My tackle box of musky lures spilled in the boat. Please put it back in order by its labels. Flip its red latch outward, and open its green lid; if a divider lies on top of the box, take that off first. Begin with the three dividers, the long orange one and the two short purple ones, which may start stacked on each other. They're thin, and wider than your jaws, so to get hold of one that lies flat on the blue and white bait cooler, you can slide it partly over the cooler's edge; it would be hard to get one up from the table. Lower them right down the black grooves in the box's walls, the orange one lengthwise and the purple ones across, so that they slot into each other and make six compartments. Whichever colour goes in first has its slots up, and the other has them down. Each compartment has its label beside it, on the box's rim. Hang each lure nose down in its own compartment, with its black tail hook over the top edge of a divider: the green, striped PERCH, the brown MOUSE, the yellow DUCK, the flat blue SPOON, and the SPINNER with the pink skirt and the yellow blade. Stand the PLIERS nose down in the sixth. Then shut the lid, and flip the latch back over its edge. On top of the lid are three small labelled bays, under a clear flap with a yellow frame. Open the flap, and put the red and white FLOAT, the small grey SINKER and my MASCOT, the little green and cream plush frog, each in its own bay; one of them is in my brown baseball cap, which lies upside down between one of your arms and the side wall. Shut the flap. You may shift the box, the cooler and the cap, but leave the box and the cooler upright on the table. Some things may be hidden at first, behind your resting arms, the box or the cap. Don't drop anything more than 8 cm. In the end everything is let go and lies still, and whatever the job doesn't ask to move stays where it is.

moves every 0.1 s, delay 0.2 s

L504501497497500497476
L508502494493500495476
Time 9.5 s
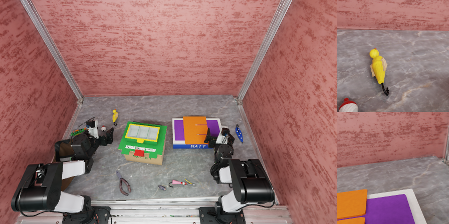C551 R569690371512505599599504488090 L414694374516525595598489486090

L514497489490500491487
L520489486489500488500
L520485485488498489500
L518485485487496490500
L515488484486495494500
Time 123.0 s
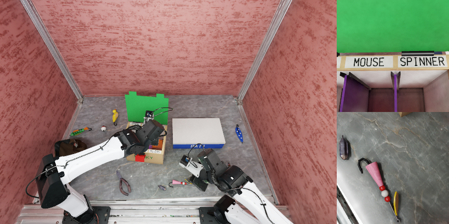C551 R528692309458586527550497587043 L479674357507567574599502489026

R508505489495498495500
R505504491496499497500
R504503493496499497500
R504502494497499497500
R503502495497499498500
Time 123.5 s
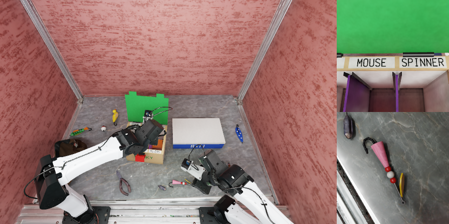C551 R531693307461589523548499588043 L479674356507567574599502489026

R502501497
R501500498
hold
hold
hold
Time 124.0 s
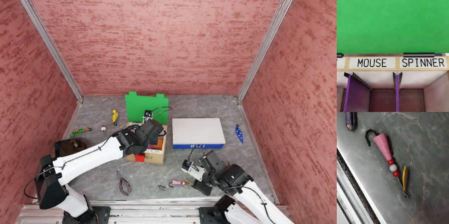C551 R532694305463591520547500588043 L478674356507567574599502489026

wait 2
R489504507501495500500
R480508513501489500500
R466520520501480498500
R456529524501472497500
R457534521502471498500
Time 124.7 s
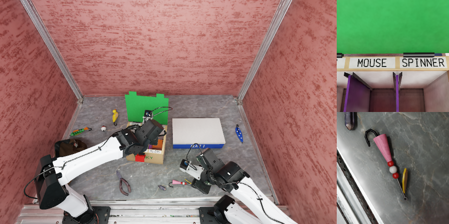C551 R529697308465592515542501591043 L478674356507567574599502489026

R461535517503473500500
R473527511505481503500
R482523505505487504500
R491525500503493503500
R494527498502496502500
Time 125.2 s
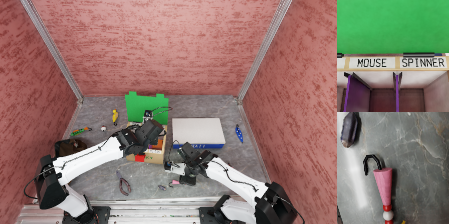C551 R517710314468594504515501599043 L478674356507567574599502489026

R497529497501497502500
R498529496500497501500
R498524496
R498518496
R498511495
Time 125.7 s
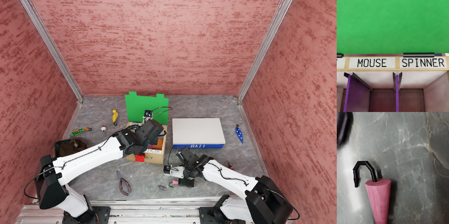C551 R517719314467594504513500599043 L479674356507567574599502489026

R499508495
R500507494
R501507492
R502507491
R502507491
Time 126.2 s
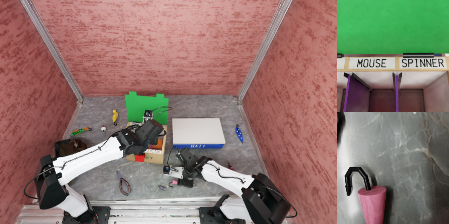C551 R516720315466594506512498599043 L479674356507567574599502489026

R502506493
R500502496
hold
hold
hold
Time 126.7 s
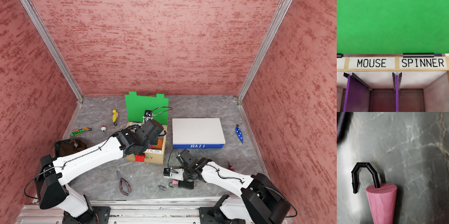C551 R516722313466594504511500599043 L479674356507567574599502489026

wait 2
R500500500500501500495 L500501500500500500508
R500500500500501500495 L500501500500500500508
R500500501500501500490
R500500501500501500490
R500499501500501500490
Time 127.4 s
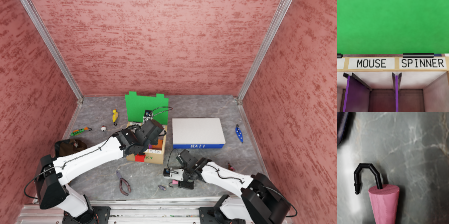C551 R516722313466594503511500599036 L479674357507567574599502489033

R500499501500501500490
R500500501500501500490
R500500501500500500490
R500500501500500500490
R500500501500500500492
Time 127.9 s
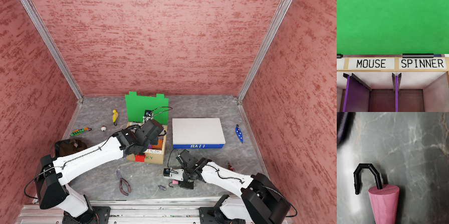C551 R516722313466594504511500599017 L479674357507567574599502489033

R500500501500500500494
R500500501500500500494
R500499501500500500495
R500500500500500500495
R502493498499500499505
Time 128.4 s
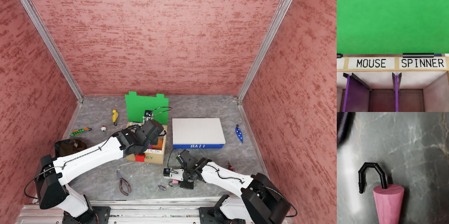C551 R516722313466594504511500599012 L479674357507567574599502489033

R503487497498500498500
R497470501500501502500
R490455507502503507500 L500501499
R479441515505507517500 L502494489496501498500
R473434519506511524500 L505486478493503495500
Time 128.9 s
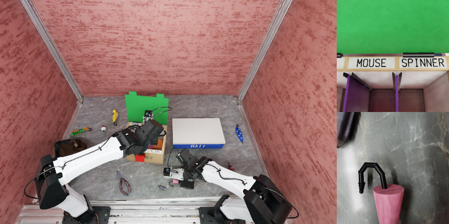C551 R515716313465593505511499599012 L479674356507567574599502489033

R472429519506514530500 L507468461487504488500
R472424519506514533500 L509450448484504481500
R474418518506513535500 L505435441482502474500
R475412517507511537500 L500430437480500471500
R480407511507508537500 L500433439482504473500
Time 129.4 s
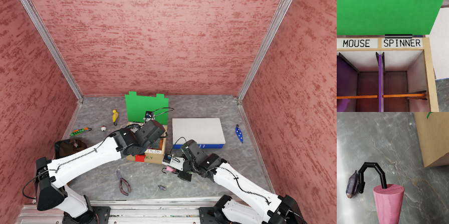C551 R506691320438576520527497596012 L484664345520573565598487485033

R485404506507506537500 L504437440485508476500
R491402499508503536500 L506441438491516481500
R495402494508502535500 L506441438497521484500
R499417491507500529500 L501449446501521488500
R501430491506500524500 L496456456503518490500
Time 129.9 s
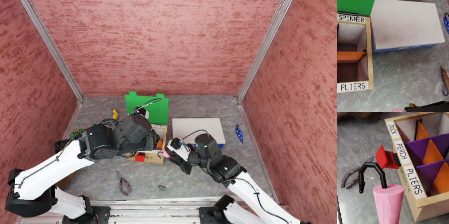C551 R502660321415542531535502594012 L489638324549570552587456476033

R501453495505500516500 L493472473503512495500
R500469499504500510500 L493483485502508497500
R499480502503501506500 L494490493501505499500
R500483503503501505500 L495491495501504498500
R500483504504501504500 L495490495501503498500
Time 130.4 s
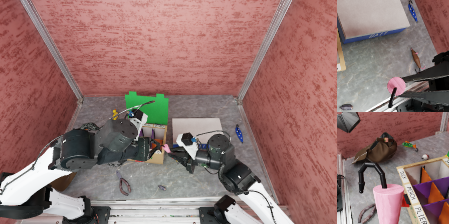C551 R503646317408525531534506594012 L489630314561565546580451464033

R500483504505501504500 L495490496501503498500
R500485503504501504500 L495490496501502498500
R500489502503501503500 L495492497
R500495501 L497495498
R500498501
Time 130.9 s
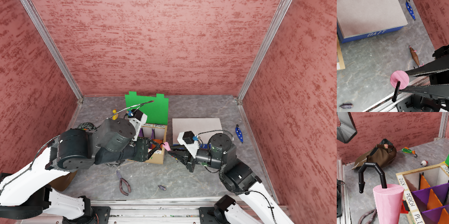C551 R502643318408521532534505594012 L488628313562564545578450462033

hold
L501502501
L501502501
L501502501
L501501501
L501502501
L501501501
L502501500
L502501500
L505502501500502499500
L508502503501504498500
L513506505503509497500
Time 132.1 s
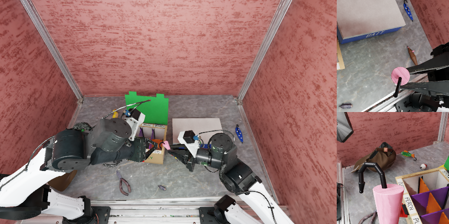C551 R502642318408520533534504594012 L488627312563564544578450462033

L515509507505511496500
L516509509507514495500
L516503508509515493500
L514499507509514493500
L511497505508512494500
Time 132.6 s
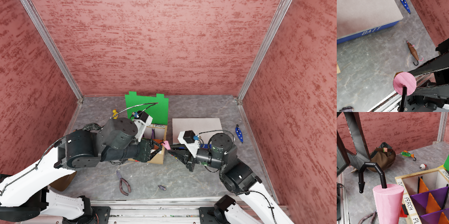C551 R503642318408520533534504594012 L492635315567563538573452452033

L508494502506508495500
L504492501505505495500
L502491500503503496500
L500493500502502497500
L499494501502501497500
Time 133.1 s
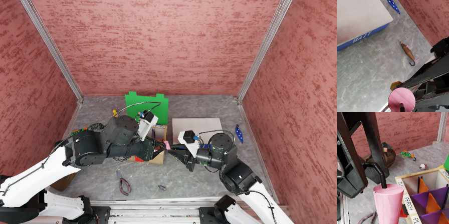C551 R503642318408520533534504594012 L495635317572559535567453442033

L499494501502500497500
L499495501502500497500
L499496500
hold
hold
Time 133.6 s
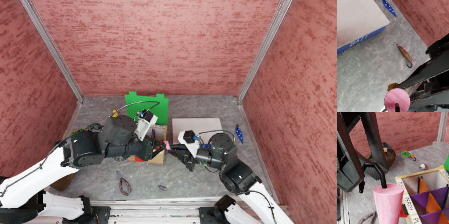C551 R503642318408520533534504594012 L495634317574557536565452441033

hold
L500502500
L500501500499500501466
L500501500499500500466
L500501500499500500487
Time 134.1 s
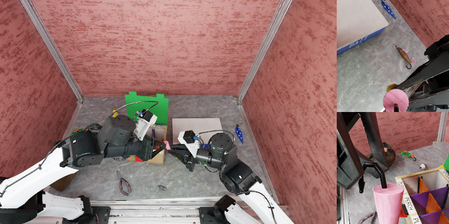C551 R503642318408520533534504594012 L495634317574556536565452441013

hold
hold
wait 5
R503501497499499499524
R506502494498498499524
R521498491500500499516
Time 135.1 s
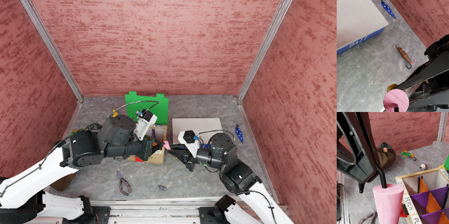C551 R503642318408520533534505594019 L495634317575556535564452440003

R534493489502501500500
R539498501501509503500 L499501502501499501497
R535505511500515506500 L498502503501498502497
R519524526482514514500 L491509517505493509497
R508546544463513520500 L484516531509488515497
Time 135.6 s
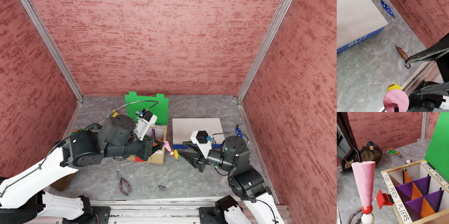C551 R516641320413517547548502588035 L495634317575557535564452441003

R495556552450508523500 L479523552512482523497
R485557553446504523500 L475526565514478529497
R481546540455500518500 L479527573512477531497
R482534528466499514500 L483528575510478532497
R488513512482498510500 L488523563507482527497
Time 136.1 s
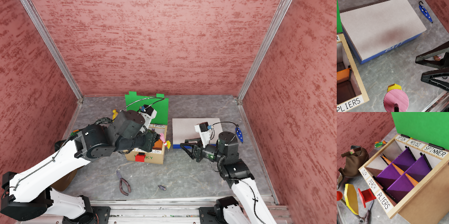C551 R516667339416531545554560559035 L490643335550568553585474454003

R492497503494497507500 L490519550506487523497
R495492499500497505500 L490509527505493516497
R496493498501497504500 L490500513504496510497
R497494499501498503500 L491496505504498506497
R497495499501498502500 L493496503503499505497
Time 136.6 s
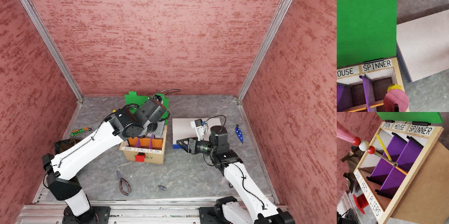C551 R514672342415533540550572548035 L489651352524575562595497468003

R497497499 L494498503503500504497
R498498499 L495498502502500504497
L496498502502500503497
L497498501
hold
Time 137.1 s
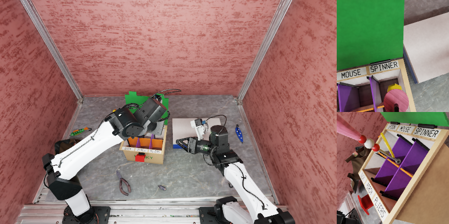C551 R513670342413531539548572550035 L488650353521574564595500468003

hold
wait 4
L503504501500501498497
L504509503501501496497
L503520503500502495497
L501528503500503495497
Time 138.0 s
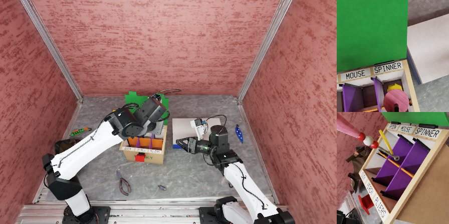C551 R513671342413531539548572550035 L487651354520574565595502468003

L501527502501503493497
L504525501503503492497
L506525500503503492497
L507527500503502492497
L507528500503502493497
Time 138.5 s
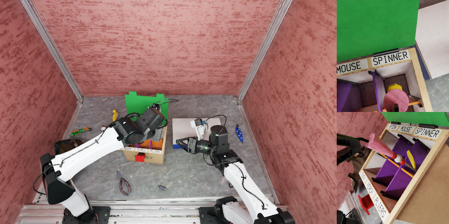C551 R513671342413531539548572550035 L485668354520576562594502467003

L507530500503502493497
L506524499502502494497
L505517498502502494497
L506504499503501494497
L505498499502501494497
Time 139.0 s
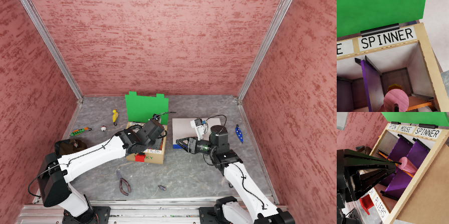C551 R513671342413531539548572550035 L485683353520576562594502467003

L505493498502501495497
L503494497501501495497
L502495497501501496497
L502495496501501496497
L502496497500501497497
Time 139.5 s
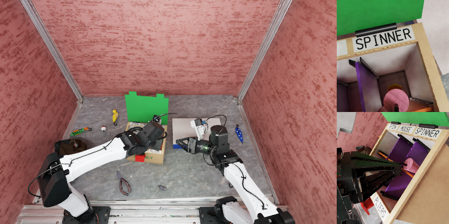C551 R513671342413531539548572550035 L486683354522574563594500467003

L502498497
L501501499
L501502499
hold
hold
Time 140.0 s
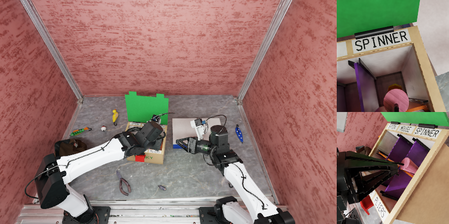C551 R513671342413531539548572549035 L486682353525574563594498466003

hold
L500503500
L501505500
L501510500
L502514501
L502515501
L502513501
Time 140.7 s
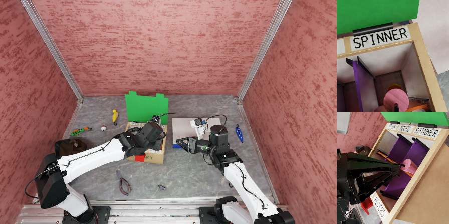C551 R513671342413531539548572549035 L486684353524574563594498466003

L503509502
L502507502
L502505501
L502506501
L501506501
